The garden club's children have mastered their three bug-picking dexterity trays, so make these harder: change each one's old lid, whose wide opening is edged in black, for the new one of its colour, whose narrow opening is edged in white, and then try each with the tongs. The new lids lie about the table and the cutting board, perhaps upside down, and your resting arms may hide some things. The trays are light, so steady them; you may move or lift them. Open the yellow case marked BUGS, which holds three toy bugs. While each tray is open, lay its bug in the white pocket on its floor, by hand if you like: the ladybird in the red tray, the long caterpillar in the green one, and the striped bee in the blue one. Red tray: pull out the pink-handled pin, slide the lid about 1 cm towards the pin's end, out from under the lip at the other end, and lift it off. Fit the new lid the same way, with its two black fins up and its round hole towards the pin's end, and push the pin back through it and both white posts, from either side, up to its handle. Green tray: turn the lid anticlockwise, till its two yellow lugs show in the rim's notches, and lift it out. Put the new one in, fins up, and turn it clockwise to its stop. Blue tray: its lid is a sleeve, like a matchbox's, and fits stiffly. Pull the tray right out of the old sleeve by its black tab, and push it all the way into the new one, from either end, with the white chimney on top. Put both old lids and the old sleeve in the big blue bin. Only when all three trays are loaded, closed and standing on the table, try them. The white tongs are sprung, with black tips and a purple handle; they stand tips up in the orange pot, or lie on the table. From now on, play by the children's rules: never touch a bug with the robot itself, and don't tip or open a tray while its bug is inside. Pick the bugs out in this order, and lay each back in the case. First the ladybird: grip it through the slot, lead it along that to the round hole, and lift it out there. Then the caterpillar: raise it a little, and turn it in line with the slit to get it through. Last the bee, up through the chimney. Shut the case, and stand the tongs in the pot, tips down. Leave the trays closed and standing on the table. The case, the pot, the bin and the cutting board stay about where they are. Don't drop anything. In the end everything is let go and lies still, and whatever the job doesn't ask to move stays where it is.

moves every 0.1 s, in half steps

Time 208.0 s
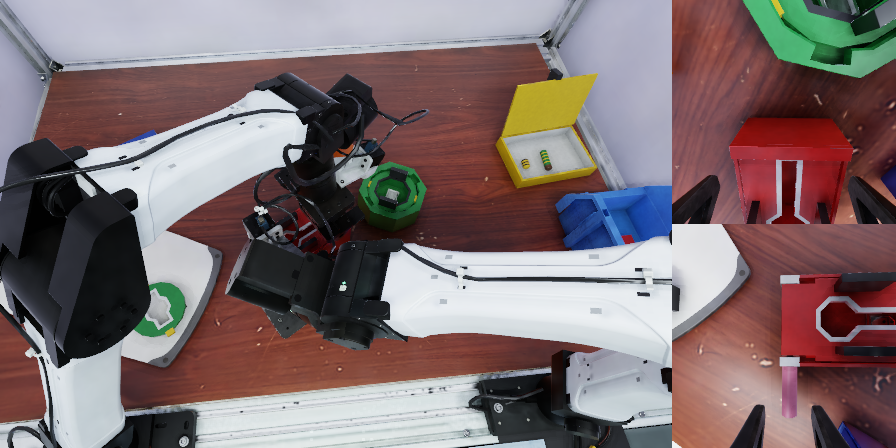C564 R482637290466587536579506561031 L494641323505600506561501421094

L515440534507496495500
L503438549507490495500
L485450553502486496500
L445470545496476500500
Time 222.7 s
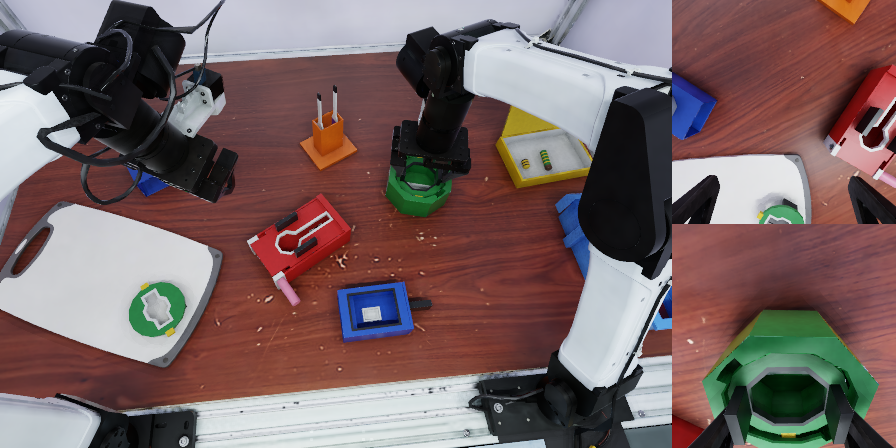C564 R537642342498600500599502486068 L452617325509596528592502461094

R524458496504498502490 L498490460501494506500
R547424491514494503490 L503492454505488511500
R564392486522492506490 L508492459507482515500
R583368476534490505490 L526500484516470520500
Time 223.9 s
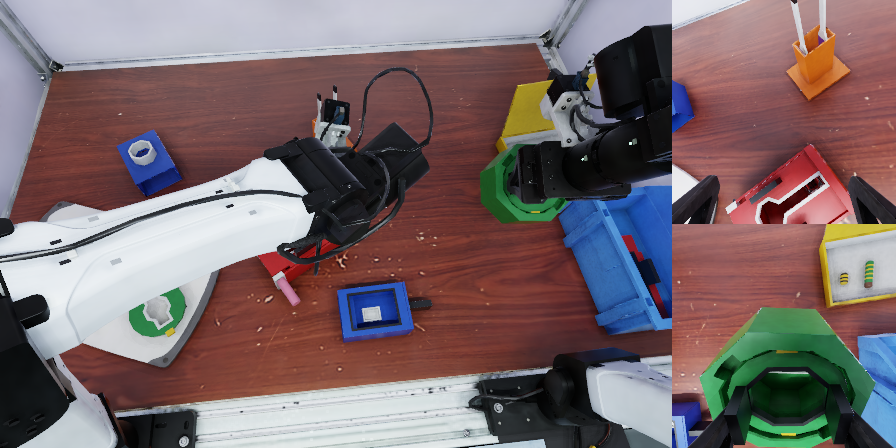C564 R569614319494592538600503508068 L494623327479569569597524505094

R519464512525494492490 L637492518582470468500
R508466525519498496490 L637502501578474463500
R505470527516502498490 L635508493574478461500
R506470525516504500490 L630518487570482459500
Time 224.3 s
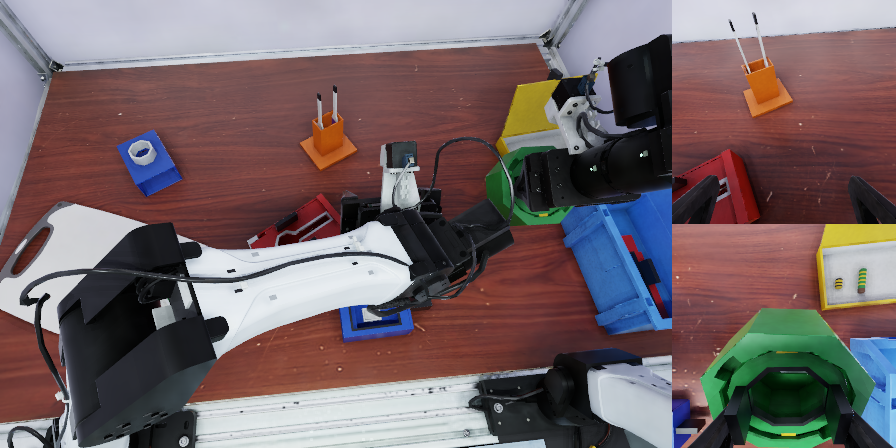C564 R570613319495591541599501512068 L519629325482547587598506517094

R506470523516504500490 L624526482567486456500
R506472521514504499490 L604536488556488461500
R504474517512502499490 L589540497548488465500
R501476510510502501490 L563540518539488472500
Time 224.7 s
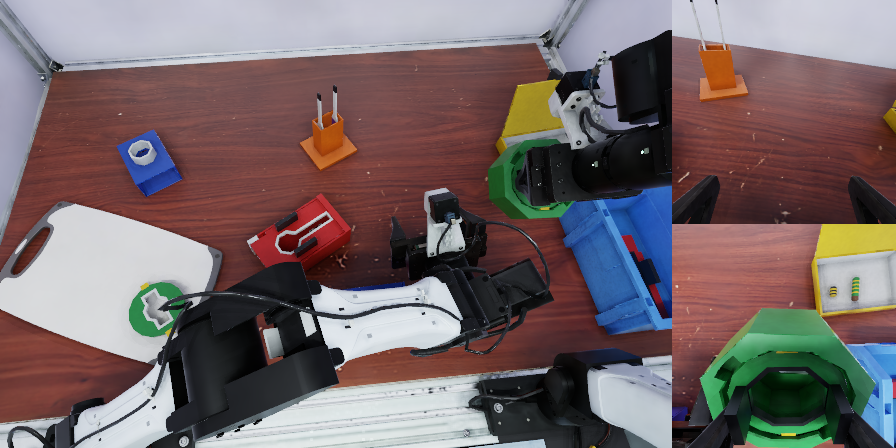C564 R571612321496590544599500511068 L537639322487528595597485518094

R501480508508502501490 L543540534530488479500
R500486504 L521522528521490488500
R500494500 L508502517515492493500
L497486512510494497500
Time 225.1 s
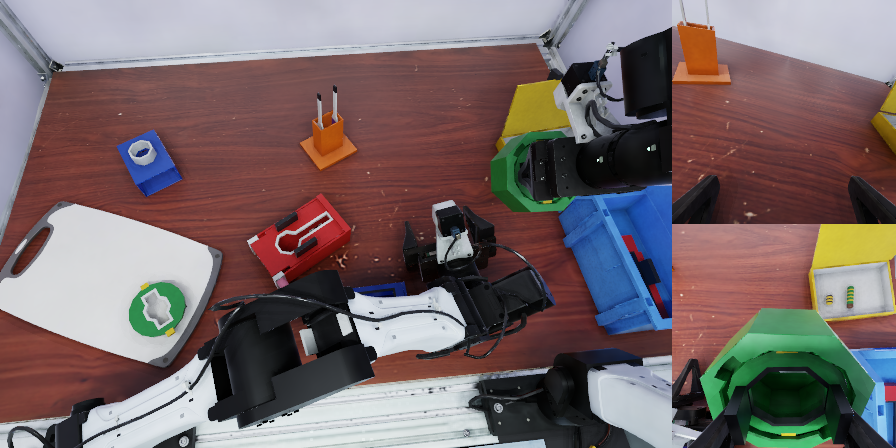C564 R571610322496588547599499511068 L542645325488521597595476518094

L493484509508494501500
L491488509506494503500
L487492509506494505500
L489494507504494502500
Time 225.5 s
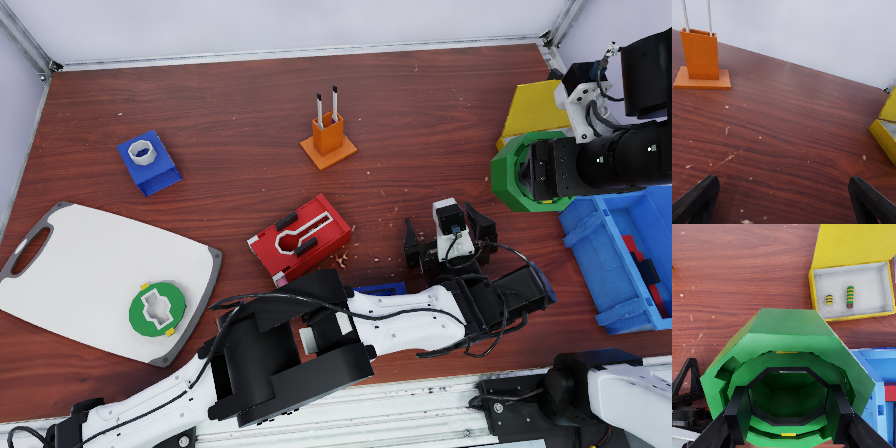C564 R571610322496588547599499510068 L542643326486519597595475518094

L492496503
L496500500
hold
L500504498
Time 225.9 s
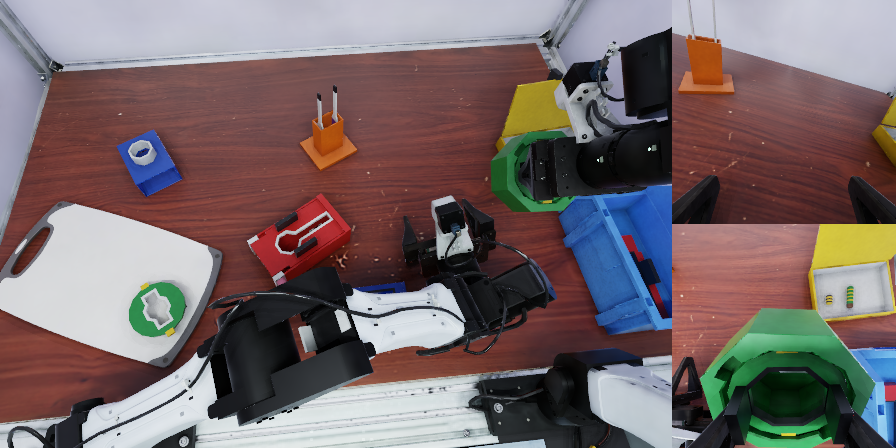C564 R571610322496588547599499510068 L541643326484518597595476520094

L500504498
L500504498
L500506498
L502506498
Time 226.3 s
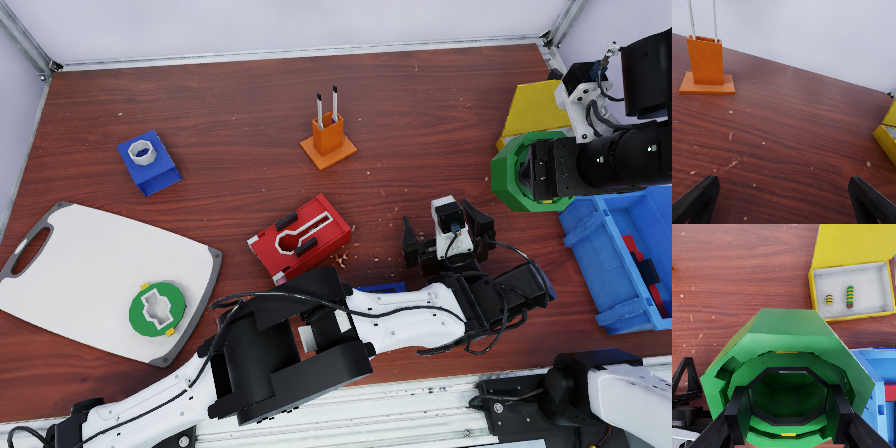C564 R571610322496588547599499510068 L541642326484518597595476520094

L502504498
L502504498
hold
R480502518489502505490
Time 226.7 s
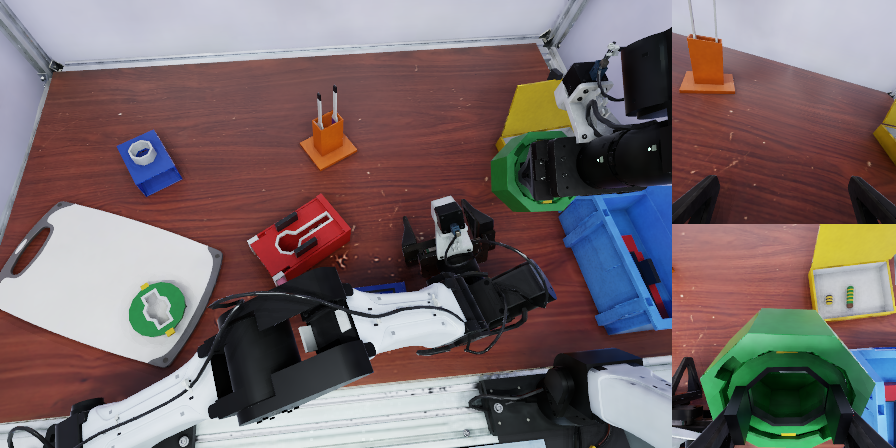C564 R571610322496588547600500510068 L541643326484518597595476520094

R458502538479504508490
R432508560467510511490
R413516568459514512490
R406534557453518507490
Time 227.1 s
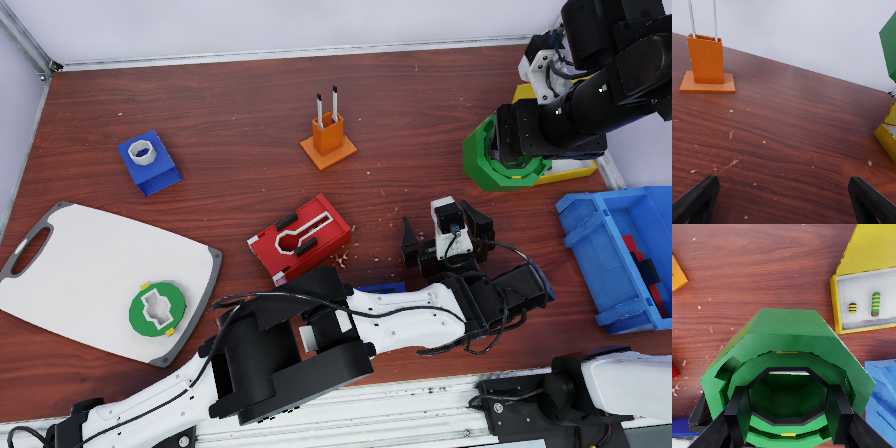C564 R560610333493594534600505507068 L541643326484518597595476520094

R405550547449522505490
R407572529450524499490
R410588515450524495490
R426598499456522494490
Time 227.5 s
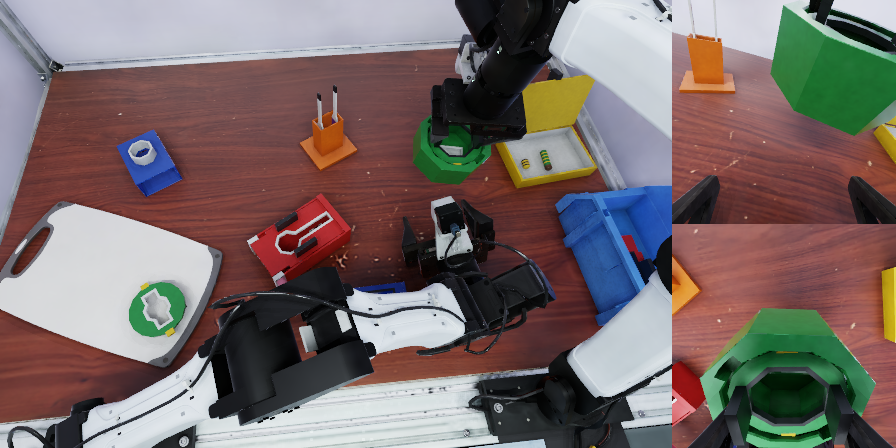C564 R544620343495599515600506497068 L541643326484518597595476520094

R438600492461520492490
R461596484471516493490
R474590483477512494490
R488562481484508496490
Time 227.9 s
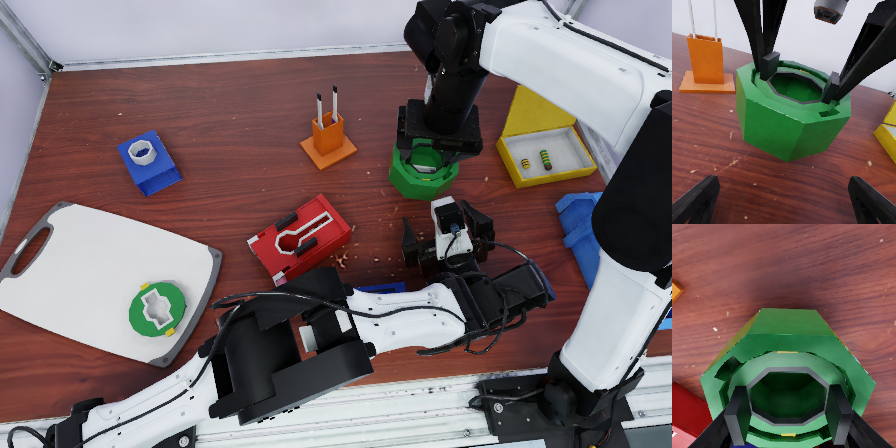C564 R537632344498600505599502490068 L541643326484518597595476520094

R496542480486504497490
R500530478486502497490
R500526478486500497490
R503526474484500496490
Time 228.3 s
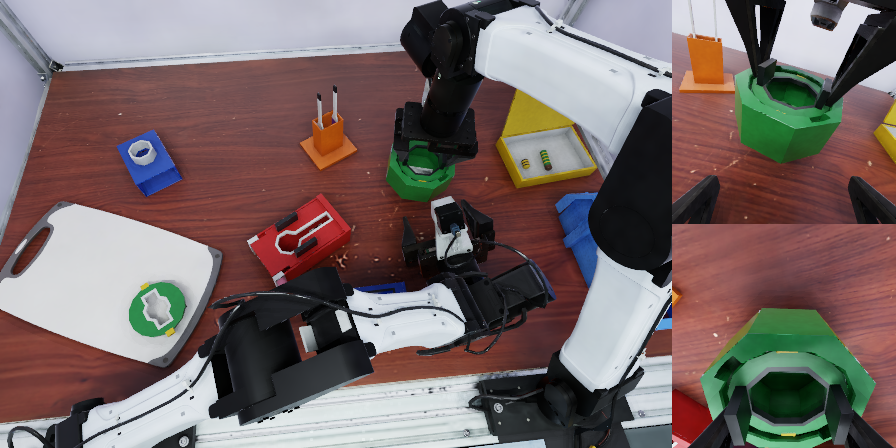C564 R536634344498600505599503488068 L541643326484518597595476520094

R503526474484500496490
R502524476486498497490
R502518478488498497490
R504510484492500497490
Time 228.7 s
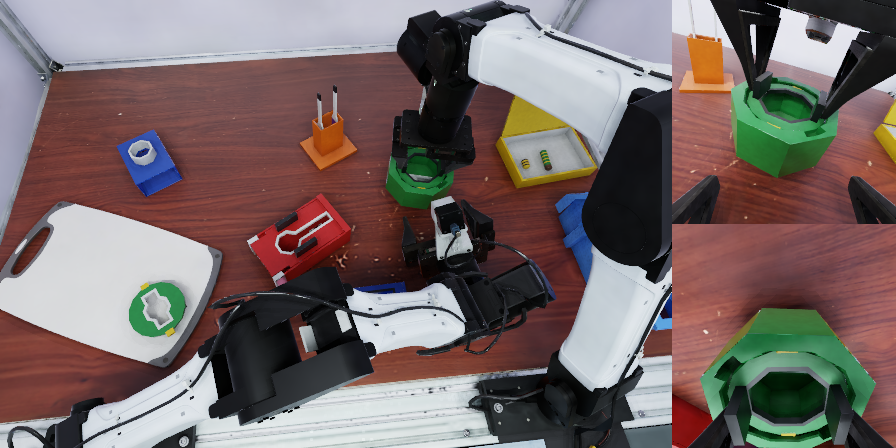C564 R536637342499600501599501488068 L541643326484518597595476520094

R503502492
R502500496
hold
hold
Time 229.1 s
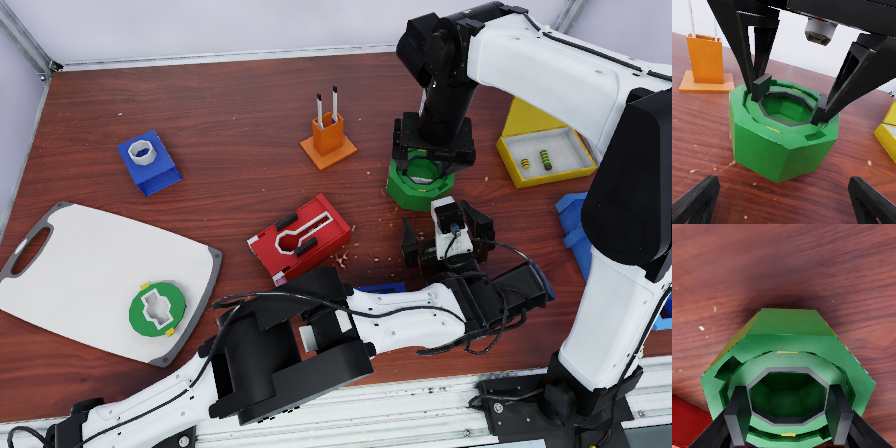C564 R537637342500600500599500488068 L541643326484518597595476520094

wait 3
R500512500
R500522500
R500522502
R497518508
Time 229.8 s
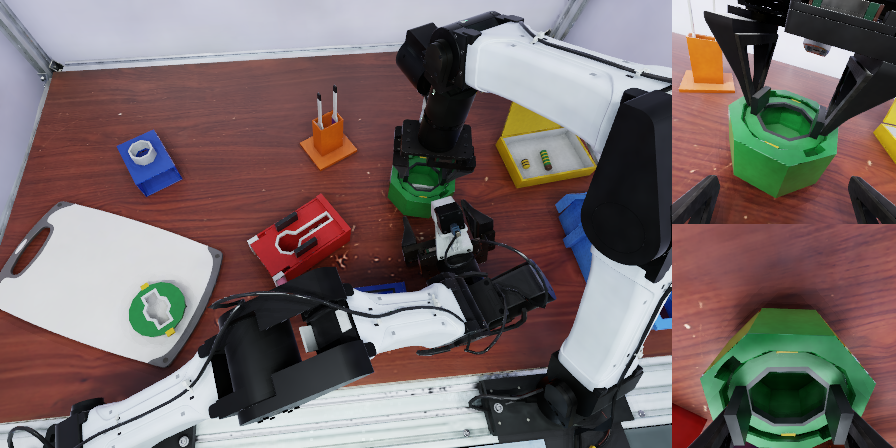C564 R537640340501600498599499488068 L541643326484518597595476520094

R495516512
R495518512
R495520510
R495520512
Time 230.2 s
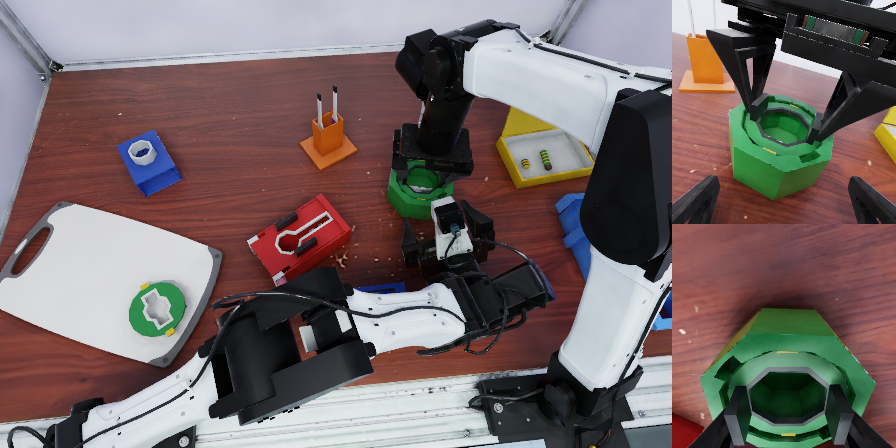C564 R537642340500600498599499488068 L541643326484518597595476520094

R495520510
R495516510
R497516508
R497516508
R497516508
R497516508
R497516508
R497514508
R497514508
R497514508
R497516508
R497516508
R497516508
R497514508
R497510506 L499508514498500518500
R498506502 L495516528494500536500
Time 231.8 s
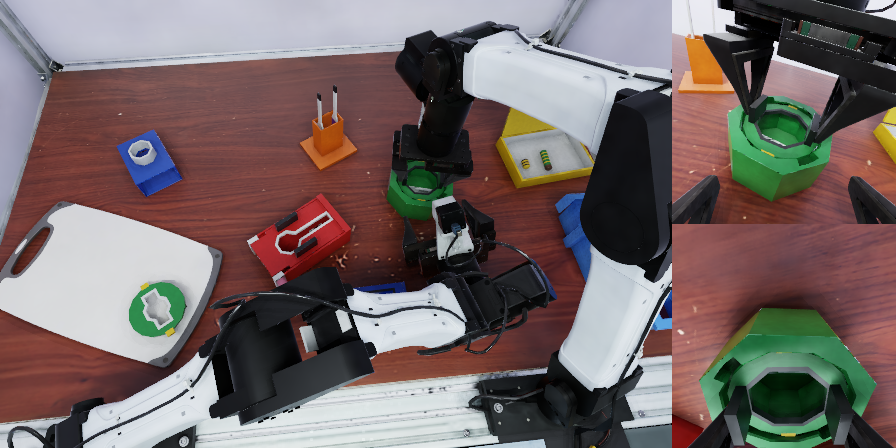C564 R537642340500600498599499488068 L542643327484518597596478520094

R502504500 L492524539492500541500
R506500499 L483528549492496543500
R506500499 L482520536493498533500
R506500501 L488512519496500524500
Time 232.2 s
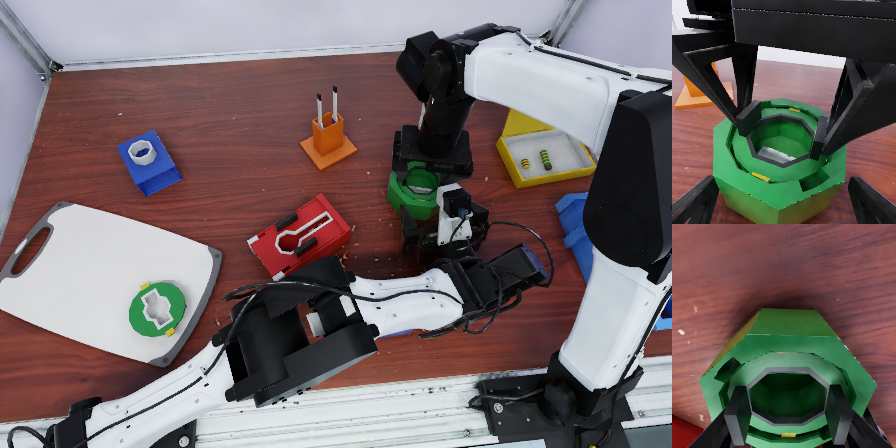C564 R537642340500600499599500488068 L540646333480518596597493522094

R504500500 L494506503496500516500
R504500500 L496504500497500510500
R504500500 L498504498499500508500
R504500500 L496506498499500506500
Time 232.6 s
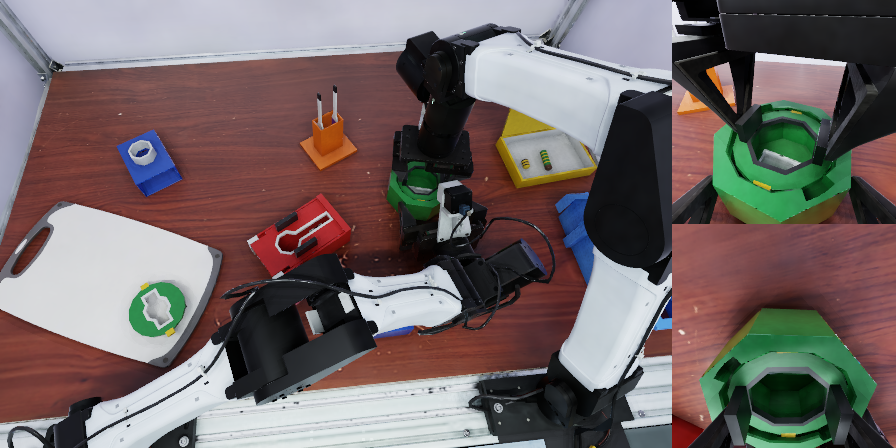C564 R537642340500600499599500488068 L540646334479518596598497522094

R504500500 L496506500
L498506500
L498506498
L498504500
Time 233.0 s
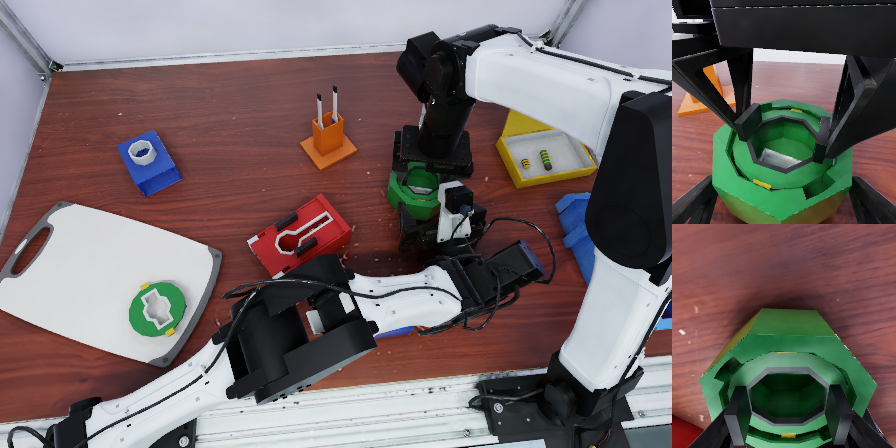C564 R537642340500600500599500488068 L540647334479518596598499521094

hold
hold
L498500500500500500491
L498500500500500500491
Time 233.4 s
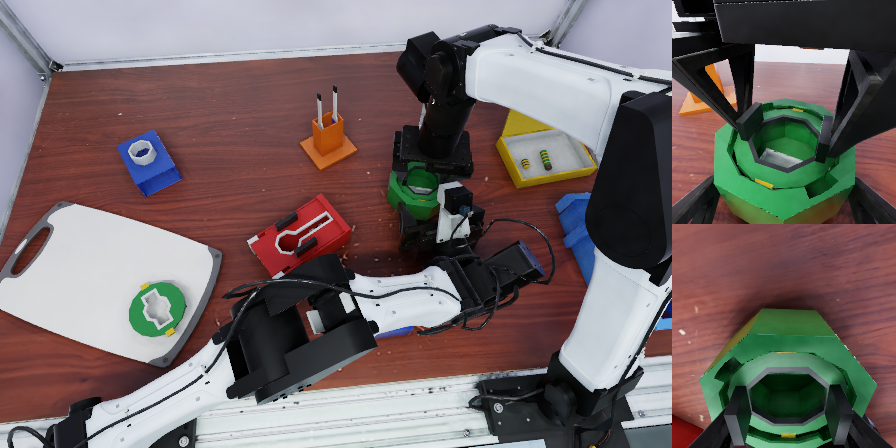C564 R537642340500600500599500488068 L539647334479518596598499522091

L500500500500500500495
L500500500500500500495
L500500500500500500495
L500500500500500500505
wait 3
R502500500498478500490
R504502498498456500490
R504502498498446498490
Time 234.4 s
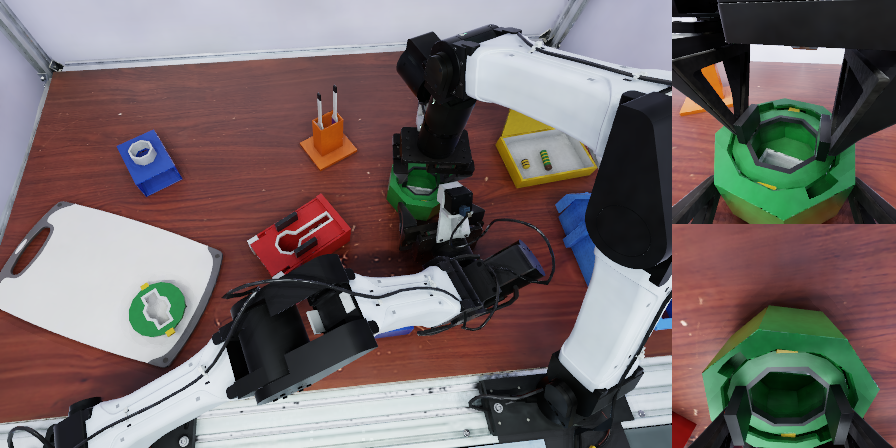C564 R537643340499600499600501499068 L539647334479518596598499522091

R504502500500446498490
R504502500500448498490
R504502500500448498490
R504502500500448498490
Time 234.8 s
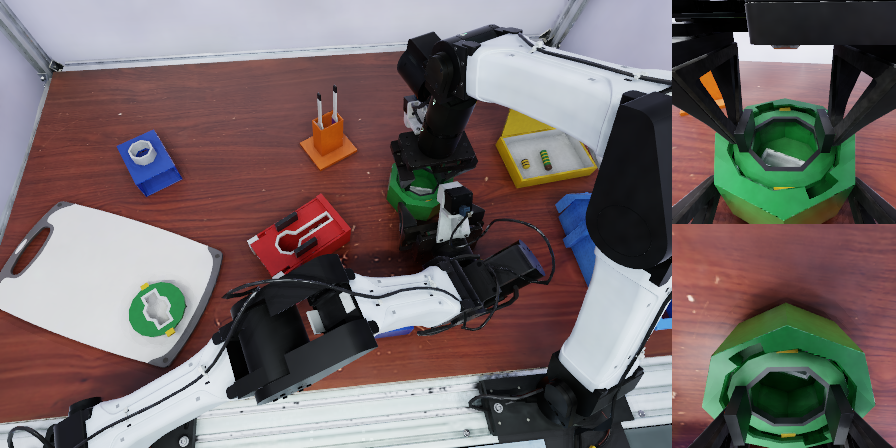C564 R538643340499600499597501524068 L539647334479518596598499522091

R504502502500448498490
R504502502500450498490
R504502502500450498490
R504502502500448498490
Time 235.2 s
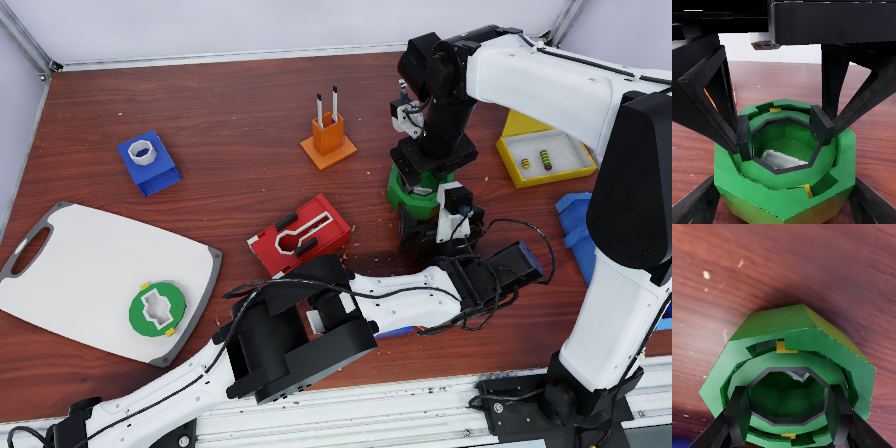C564 R538643339500600499589501546068 L539647334479518596598499522091

R504502502500448498490
R504502502500458498490
R504502502500466498490
R504502502500478498490
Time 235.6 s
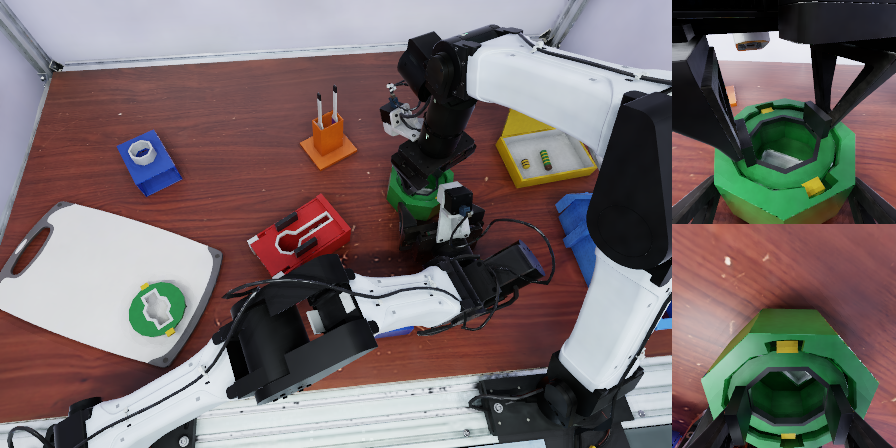C564 R538642340499600500579501561068 L539647334479518596598499522091

R504504500498486498490
R504504500498492498490
R504504500498494498490
R504504500
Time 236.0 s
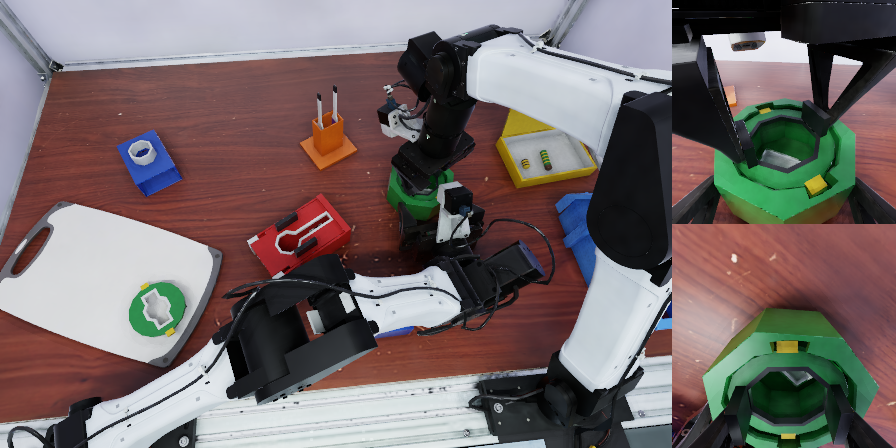C564 R538642340499600500576500565068 L539647334479518596598499522091

R504502500
R504502500
R504502500
R504502500
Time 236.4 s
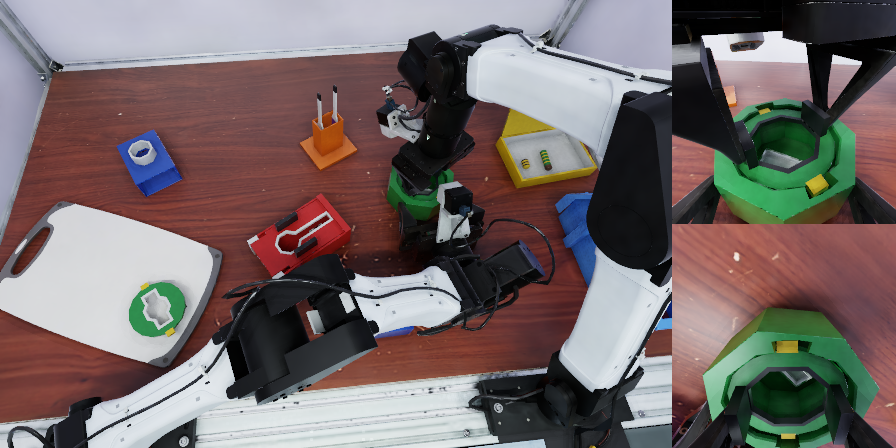C564 R538642340499600500575501566068 L539647334479518596598499522091

R504502500
hold
hold
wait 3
L500500498500500500514
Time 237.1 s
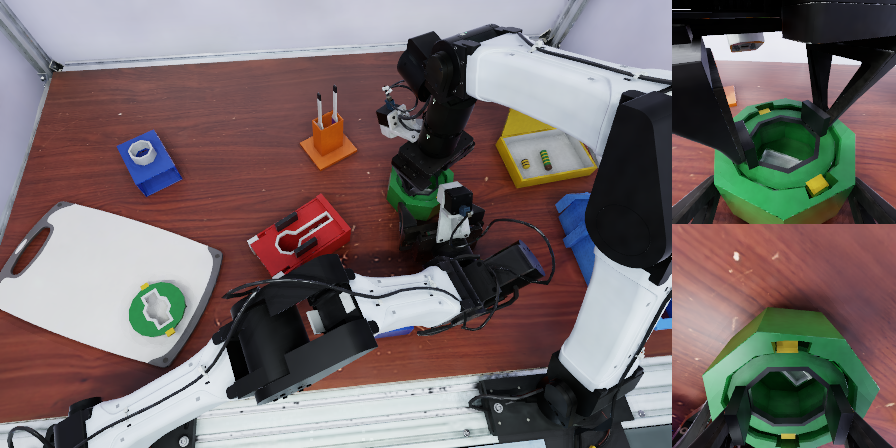C564 R538643340500600499575501566068 L539647334479518596598499522091

L500500500500500500505
hold
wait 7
R498502498
R496502498
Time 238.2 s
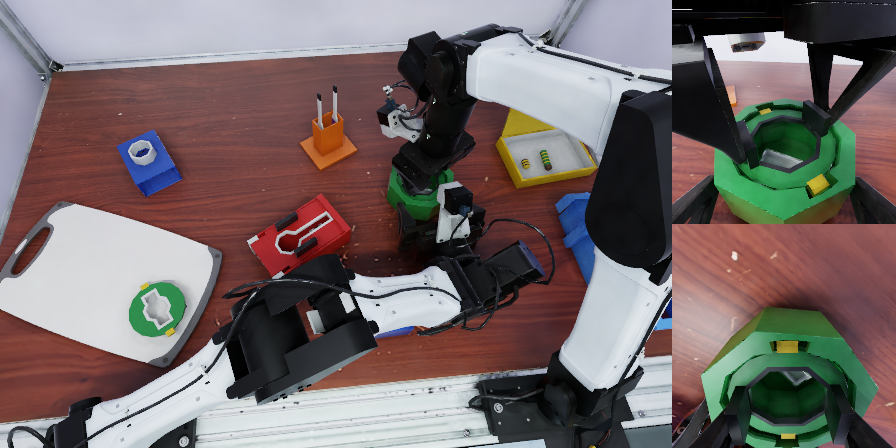C564 R538643340500600499575501566068 L539647334479518596598499522094

R496502498
R496502498
R496498498
R496494496
R498490496
R498486498
R496486498
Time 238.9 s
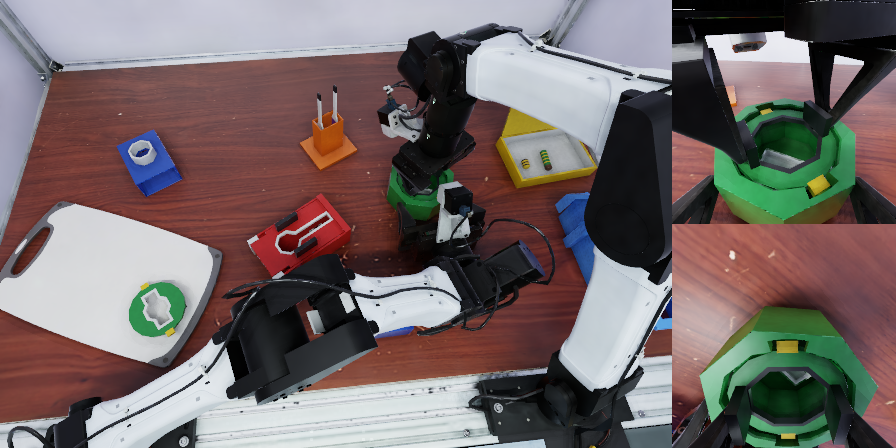C564 R538642340500600499576500565068 L539647334479518596598499522094

R496486498
R496488498
R496488498
R496488498
R496488498
R496488498
R496488498
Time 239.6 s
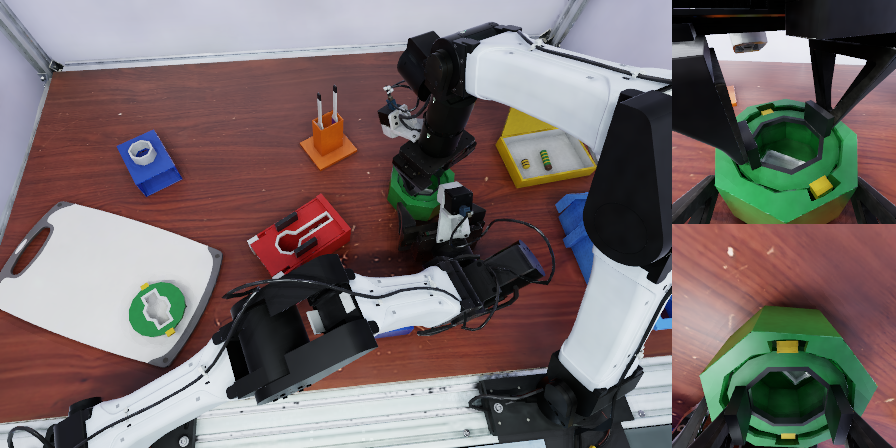C564 R539642339501600498576500565068 L539647334479518596598499522094

R494488499
R494488499
R496490500
R496490502
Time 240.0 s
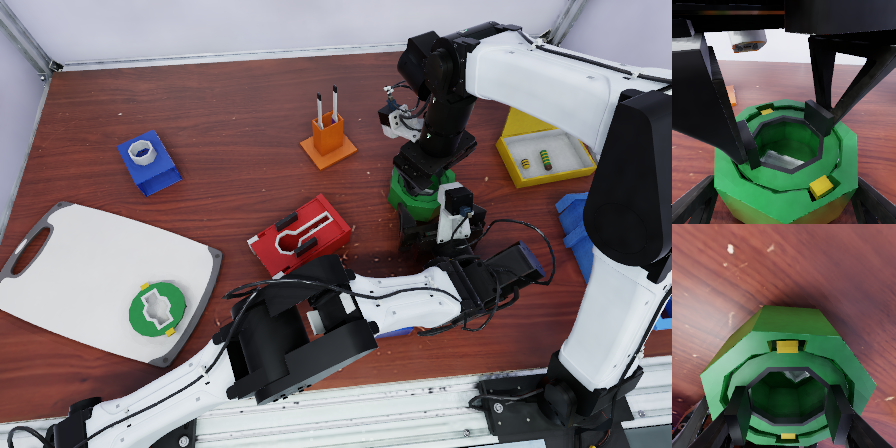C564 R539642339501600498576500565068 L539647333479518596598499521094

R496492502
R496492504
R496492504
R498492504
R498492502
R496494502
R496494502
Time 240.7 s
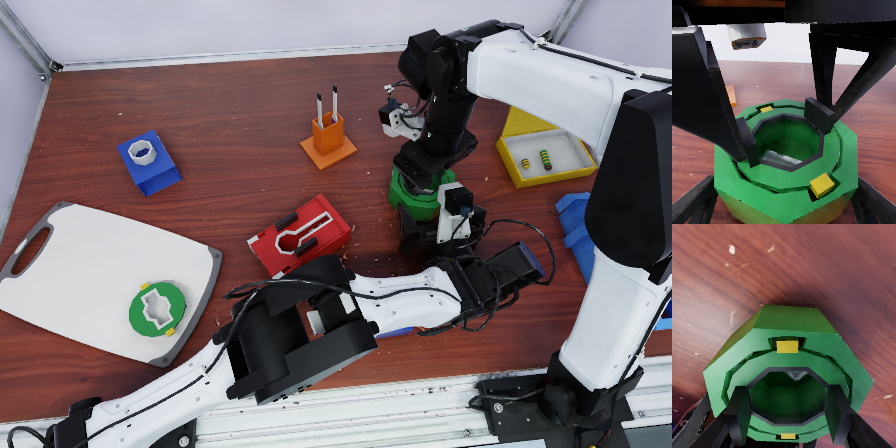C564 R539641339501600498576500565068 L539647333479518596598499521094

R498498504
R498500504
R498502504
R498502504
R498502504
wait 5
R498496502
R498490502
R498472502
R498454500
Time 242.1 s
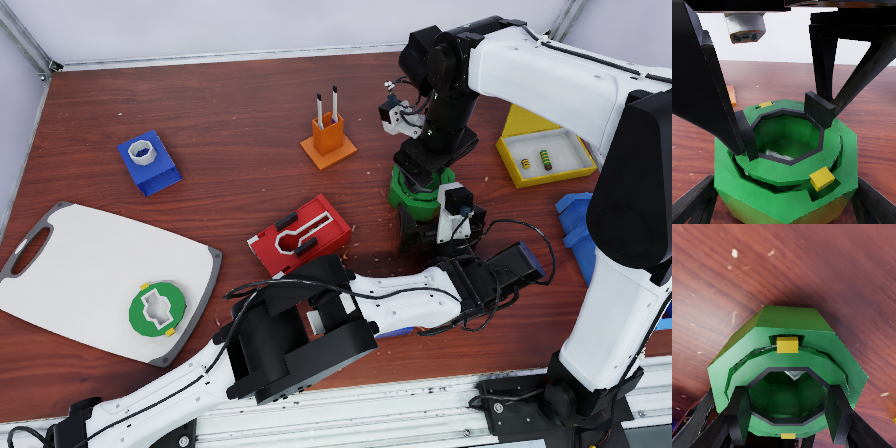C564 R538639340501600499576500565068 L539647333479518596598499521094

R500460500
R503474492
R505490488
R505496490
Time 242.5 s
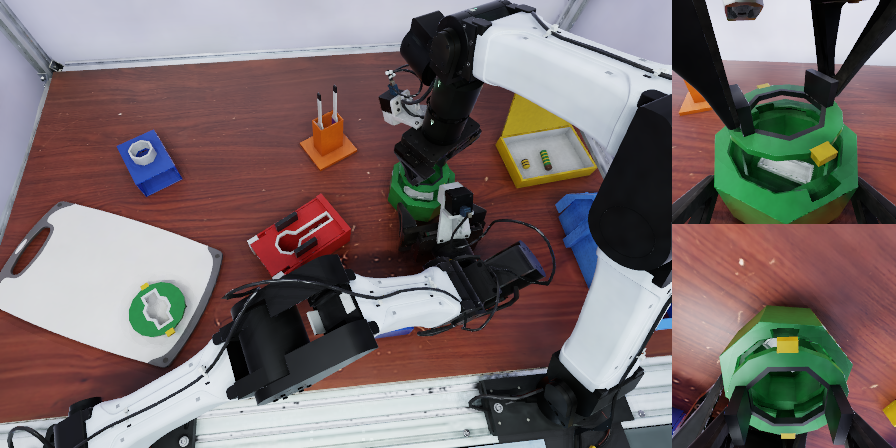C564 R538636340500600500576500565068 L539647333479518596598499521094

R503496492
R503496494
R502496496
R500496498
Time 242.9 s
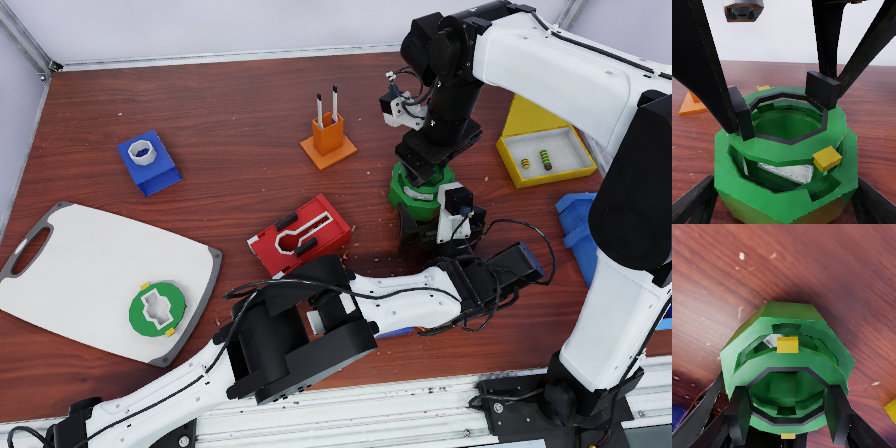C564 R539636339501600499576500565068 L539647333479518596598499521094

R500496500
R500496502
hold
hold
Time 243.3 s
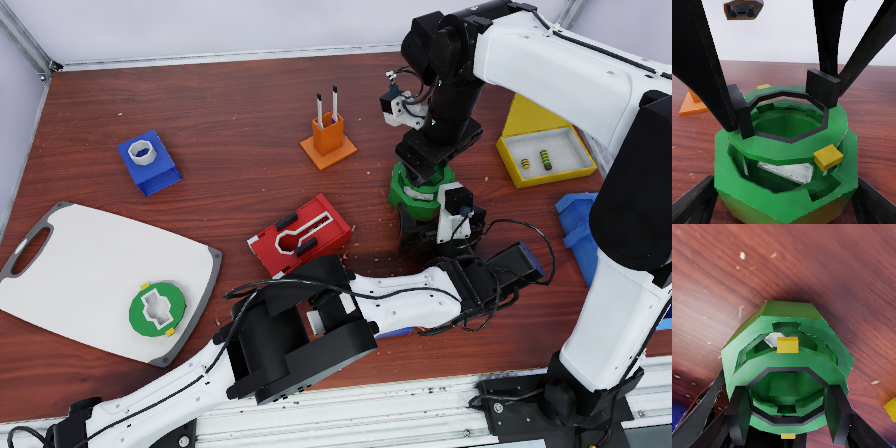C564 R539635339501600499576500565068 L539647333479518596598499521094

hold
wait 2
R506480503500502500490
R512462505502506500490
R535446509504522498490 L504496484
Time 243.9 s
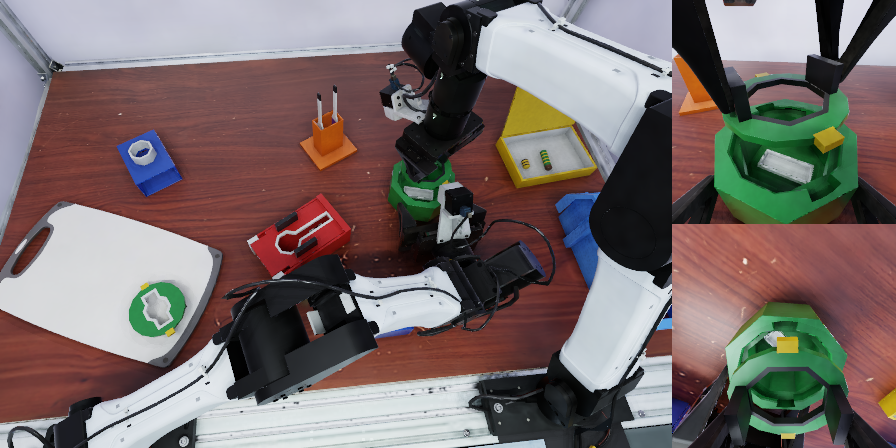C564 R538631340500600500577500564068 L539647333479518596598499521094

R560442508506536499490 L509492471
R600440508508562499490 L510486461
R626438506510582497490 L514476457
R639442500514594497490 L513468453
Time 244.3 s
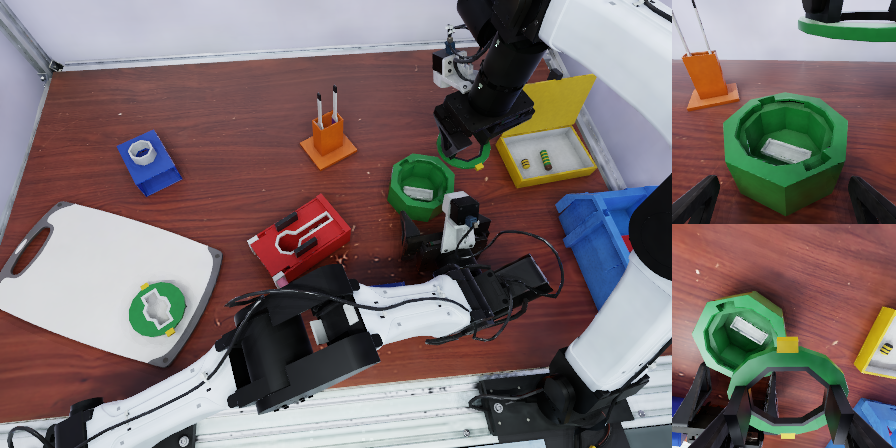C564 R554620343500600507593497538068 L541646328479518596598501521094

R641450492514600497490 L509464451
R639462479514602497490 L491456465500498498500
R635476471512602499490 L474452477
R632488463514604499490 L446440501494494501500
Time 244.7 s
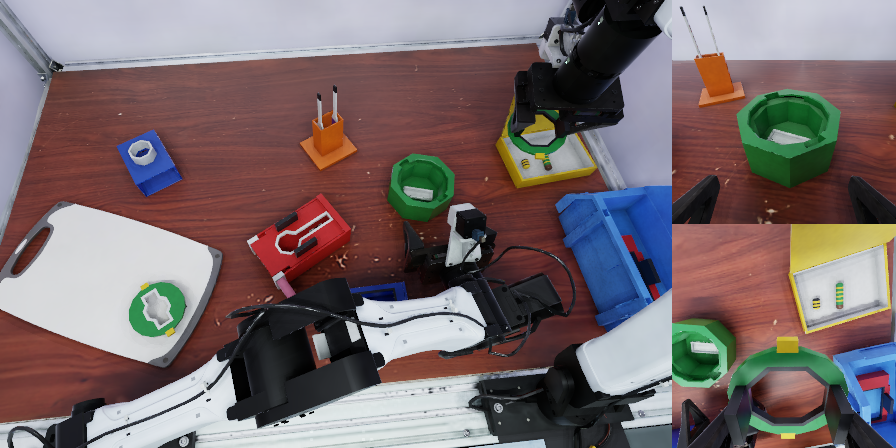C564 R576610341506598516599496486068 L539645323479519596598504521094

R628492460516604500490 L430416517490490499500
R625498452518604500490 L408402541484484494500
R623502454522604498490 L382410557476480498500
R618514449524604498490 L362434559470478501500
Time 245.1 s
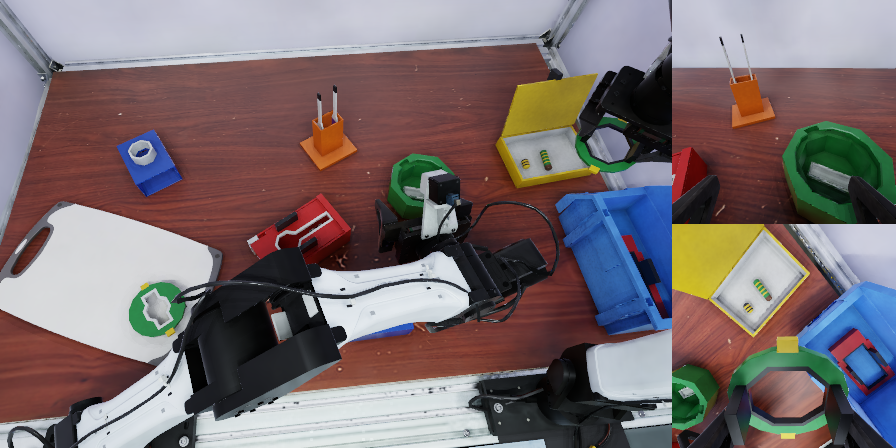C564 R597608331515597519578500437068 L525633329470525592595507529094

R614522447526604499490 L356454552464478502500
R602538448526596497490 L355468540462480502500
R593548451526590497490 L356472530460480500500
R576564459523576494490 L353476520458480498500
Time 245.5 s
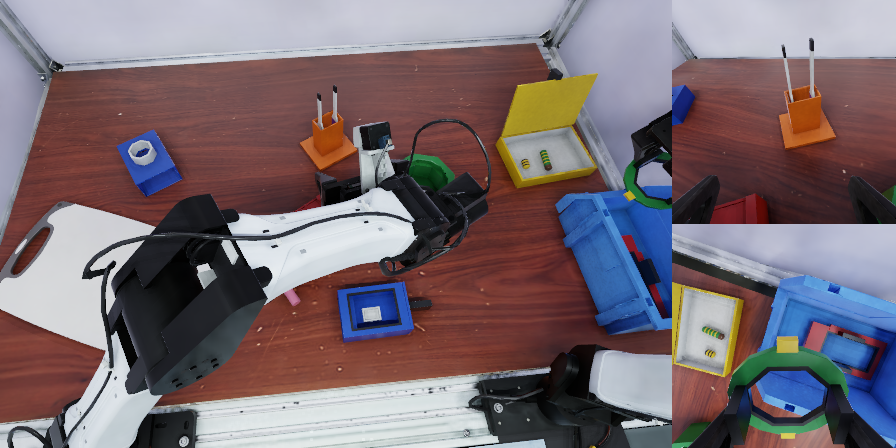C564 R611612320525595519539509408068 L501628338457538582590515541094

R566574466523566494490 L352478514456478496500
R547586476517548494490 L351482501454478494500
R534592485515536493490 L350486491455476492500
R526562501513522491490 L352492475453476489500
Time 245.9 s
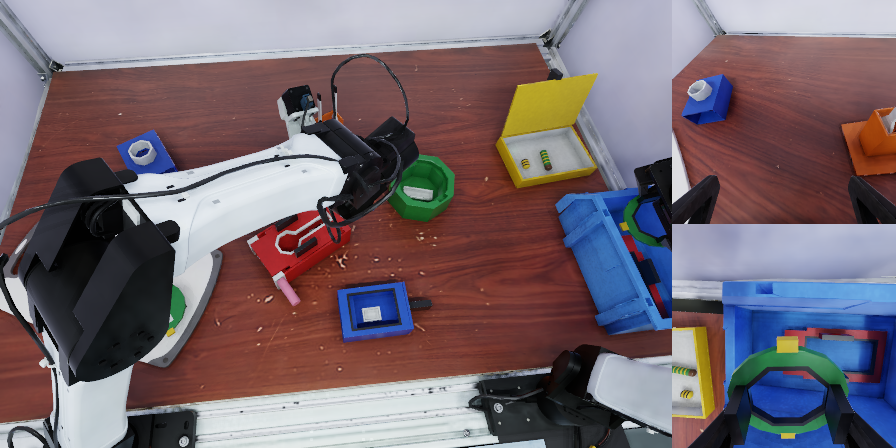C564 R616626312529594517517513402068 L475626341446554565583523551094

R523532510511512491490 L353494465453476487500
R525506516509508491490 L356496450451474483500
R521504512505506492490 L359498438452474479500
R516508506503506494490 L365500422452472475500
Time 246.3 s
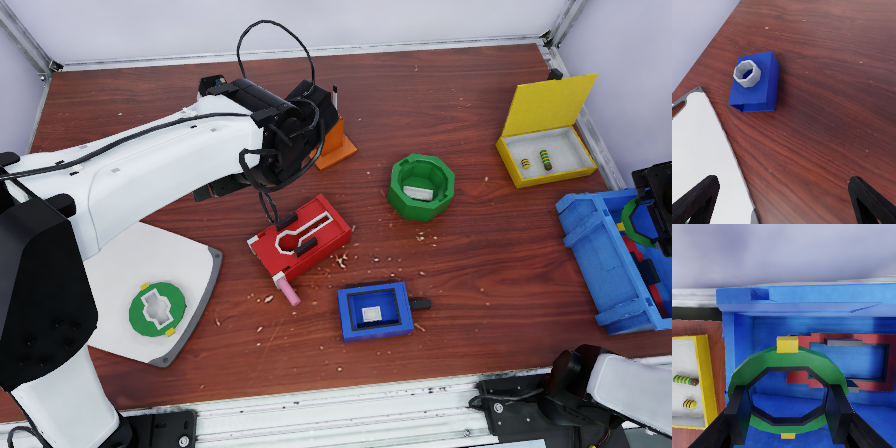C564 R617627314531593521514517402068 L450627336441569541575529559094

R514510503501504494490 L372502411451470471500
R512510501 L383502398451468465500
R506512499 L393504387454468459500
R502510498 L406506368454464453500
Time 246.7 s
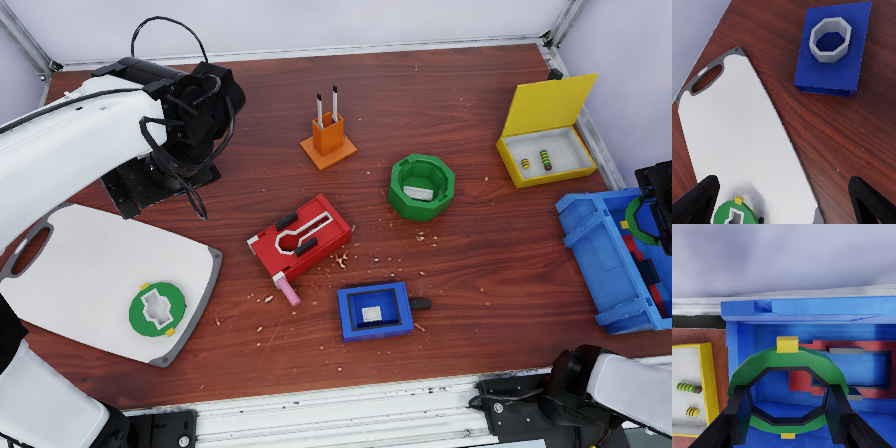C564 R619627314534592521513518403068 L428628322446583513566532568094

R500508498 L422506358457462448500
R498508498 L446506350462458438500
R498504498 L465508344465454430500
L496506353473452425500
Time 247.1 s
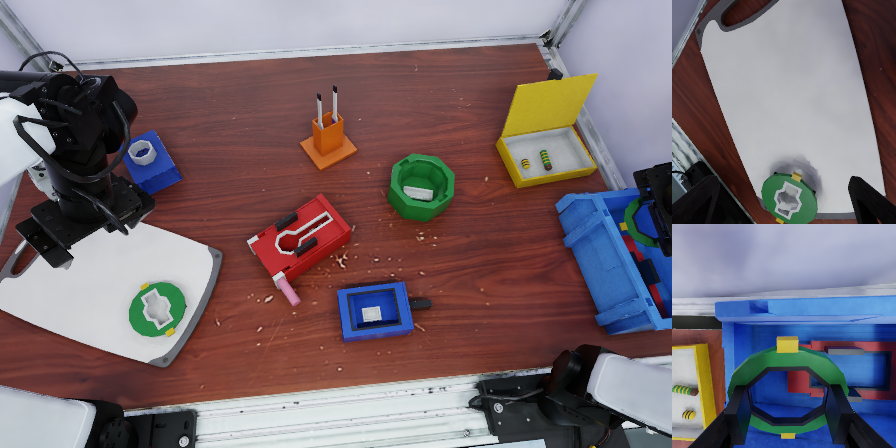C564 R619628314534592520513517402068 L414629301471595486554529579094

L519502365480450422500
L545502388490450421500
L557500407496450421500
L569500436505452424500
